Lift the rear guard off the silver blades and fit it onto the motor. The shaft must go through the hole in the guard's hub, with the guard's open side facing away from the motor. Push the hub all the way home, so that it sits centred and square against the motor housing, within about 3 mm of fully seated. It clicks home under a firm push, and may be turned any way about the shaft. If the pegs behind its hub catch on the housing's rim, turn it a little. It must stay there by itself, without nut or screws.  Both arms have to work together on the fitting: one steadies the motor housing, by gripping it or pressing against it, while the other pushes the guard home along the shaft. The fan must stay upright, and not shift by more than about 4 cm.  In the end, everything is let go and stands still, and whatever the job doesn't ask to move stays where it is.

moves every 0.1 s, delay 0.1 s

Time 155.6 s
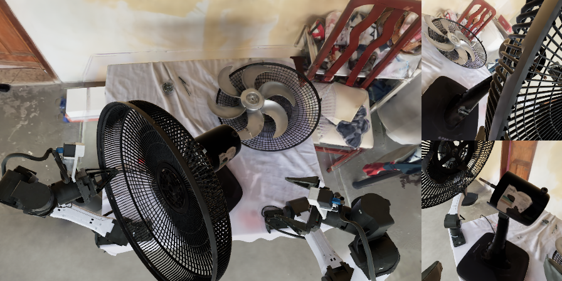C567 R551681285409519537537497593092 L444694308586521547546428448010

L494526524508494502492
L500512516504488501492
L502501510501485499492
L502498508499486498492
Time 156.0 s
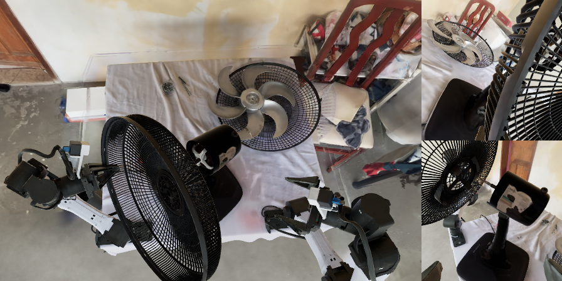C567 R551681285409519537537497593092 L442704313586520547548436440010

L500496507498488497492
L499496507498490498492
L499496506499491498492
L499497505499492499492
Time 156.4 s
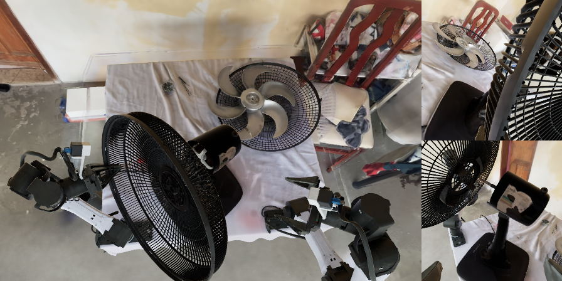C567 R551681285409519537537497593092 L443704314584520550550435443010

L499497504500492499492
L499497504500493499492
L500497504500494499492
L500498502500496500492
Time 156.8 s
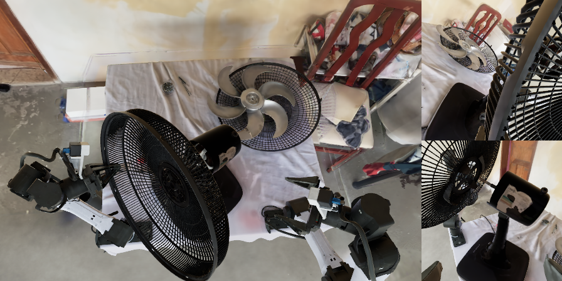C567 R551681285409519537537497593092 L443704315582519554551434445010

hold
hold
hold
hold
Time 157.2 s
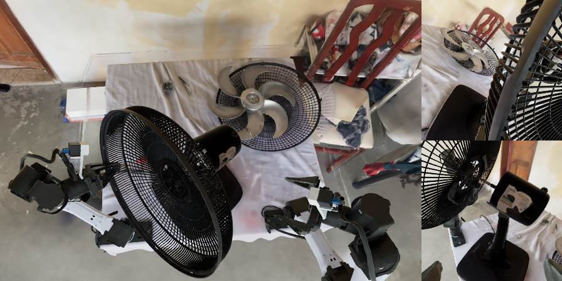C567 R551681285409519537537497593092 L443703315581519556553434446010

hold
L500502501499498499492
L500504502498495498492
L501505502497495498492
L502505503497495497492
L503506503496497496492
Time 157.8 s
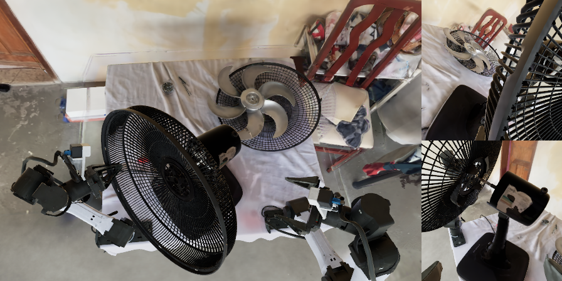C567 R551681285409519537537497593092 L443705315579520559555433449010

L504506502496498496492
L501504502496499496492
L499502502497500497492
L498501503498500497492
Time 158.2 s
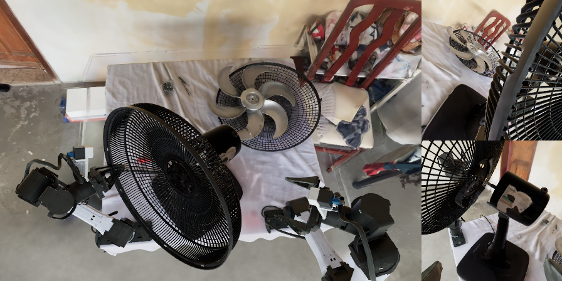C567 R551681285409519537537497593092 L445706315577520561555431453010

L498501503
L498501503
L498501502
L498501502
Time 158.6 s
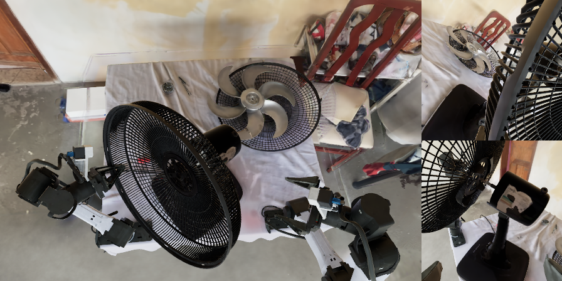C567 R551681285409519537537497593092 L445706315577520561554430454010

L497501502
L498501502
L498500502
hold
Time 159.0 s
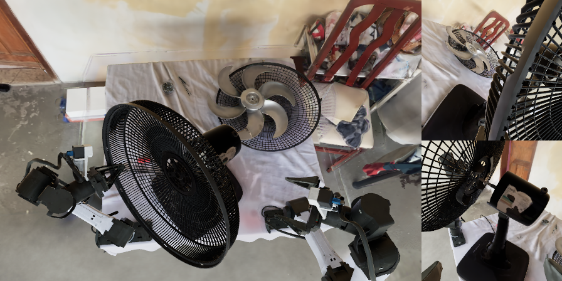C567 R551681285409519537537497593092 L445706316577519560554429454010

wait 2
L499501500
L499502500500499501492
L499501500501498501492
L499500499501497502492
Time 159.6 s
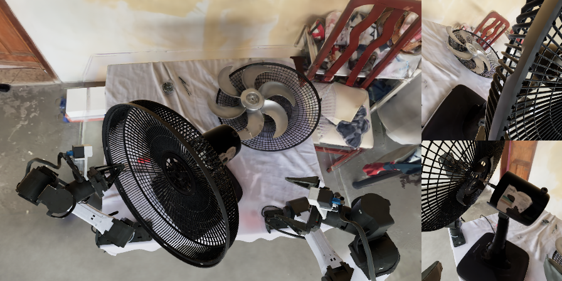C567 R551681285409519537537497593092 L444707316577519560554429454010

L499499499501497502492
L500498498502496503492
L501497498502496504492
L502497497502496505492
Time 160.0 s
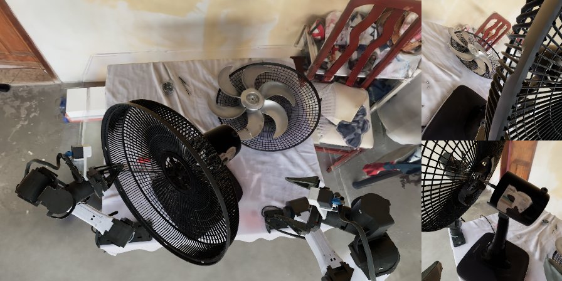C567 R551681285409519537537497593092 L443707316576519562555430455010

L504495496503496505492
L504495496503495506492
L504494496503495506492
L505493496503495506492
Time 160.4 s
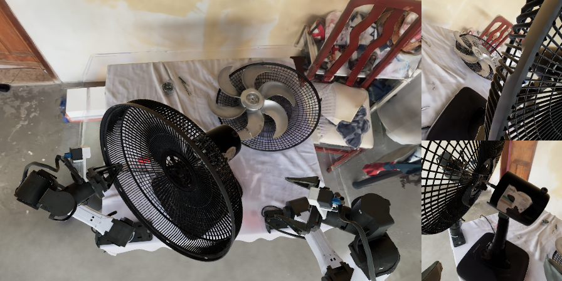C567 R551681285409519537537497593092 L443706316573521566559432456010

L506496496501496504492
L507500496500497501492
L508502496498498499492
L509505496498499498492
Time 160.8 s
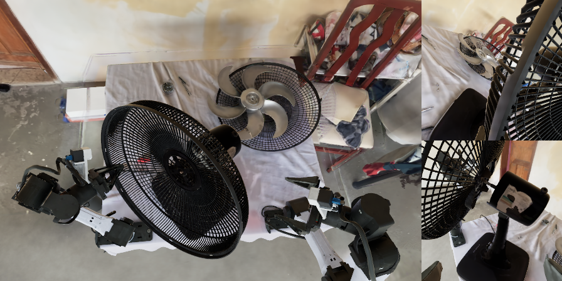C567 R551681285409519537537497593092 L444706315570522568562434457010

L507507497497499498492
L507507497497499497492
L506508498497499496492
L506508498497499496492
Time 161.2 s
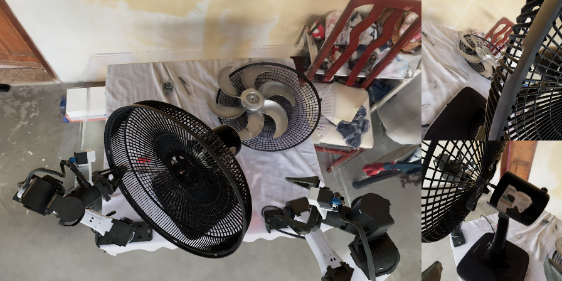C567 R551681285409519537537497593092 L446708314570522569561431460010

L505508498497499497492
L506507498497500497492
L506507498497500496492
L507507497497500496492
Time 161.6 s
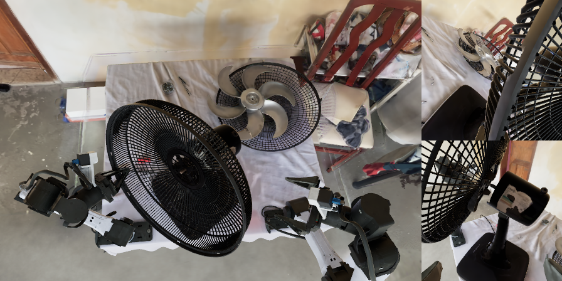C567 R551681285409519537537497593092 L447711314570521569558428463010

L507506497497499497492
L507506497497499497492
L508506497497498497492
L508507497497498497492
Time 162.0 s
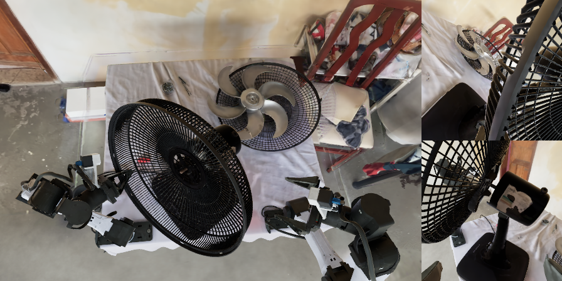C567 R551681285409519537537497593092 L449713313570521568556425466010

L507507498498498497492
L507507498498499497492
L507506498498499497492
L506504498498499498492
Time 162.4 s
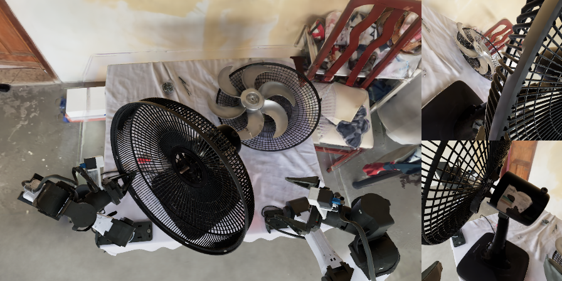C567 R551681285409519537537497593092 L451715313569520569554422469010

L506504498498498498492
L507505498498497498492
L508505497498497498492
L508505497499496498492
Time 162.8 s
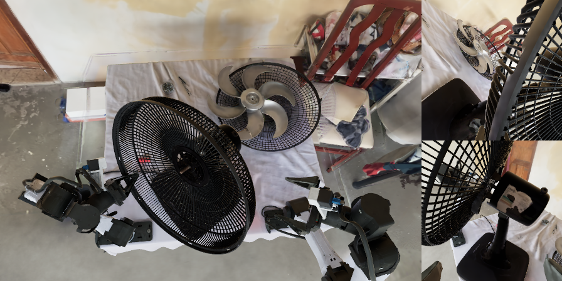C567 R551681285409519537537497593092 L453717312569520569552419472010

L507505498499496498492
L506506498499496500492
L506506498499496500492
L505505498499497500492
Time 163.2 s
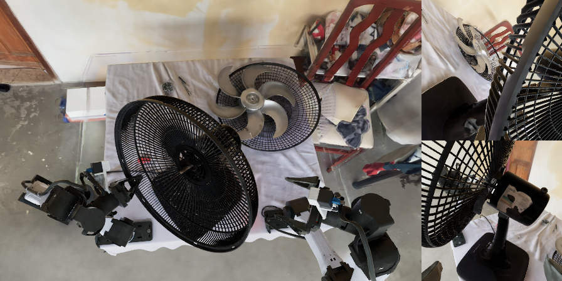C567 R551681285409519537537497593092 L455718311568519571549416475010

L504504498
L503503498
L503502498
L503502499
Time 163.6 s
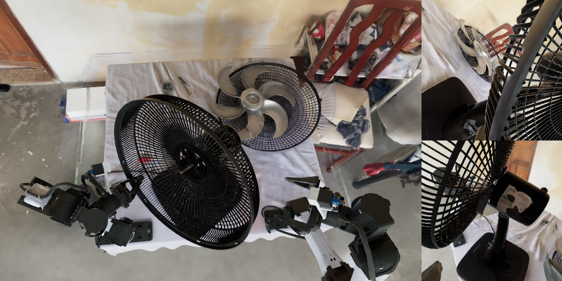C567 R551681285409519537537497593092 L456719311567519572549416477010

L503502499
L502501499
L502500499
L502500499
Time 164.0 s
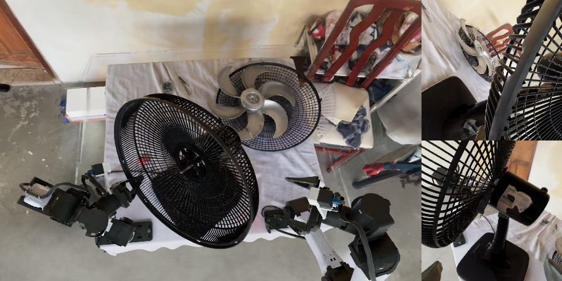C567 R551681285409519537537497593092 L456719311566519572549415478010

L502501499502500502492
hold
hold
hold
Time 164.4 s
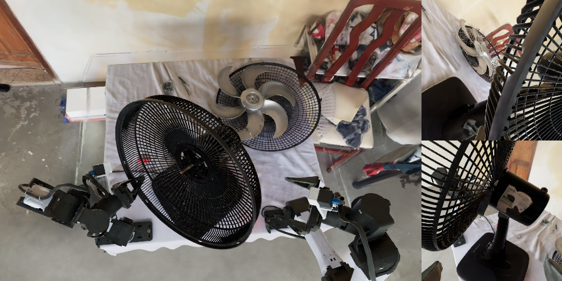C567 R551681285409519537537497593092 L457719311566519573550416477010

hold
hold
hold
hold
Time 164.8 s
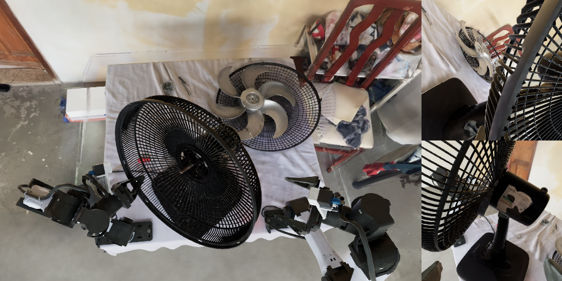C567 R551681285409519537537497593092 L457719311565519573550417477010

hold
L501501499499501500540
L500501499499501500540
L500502499500501501528
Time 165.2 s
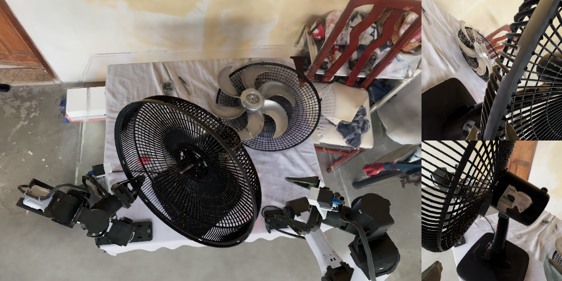C567 R551681285409519537537497593092 L457719311565519573549416478036

hold
L500502500501501503500
L500502500501501503500
hold
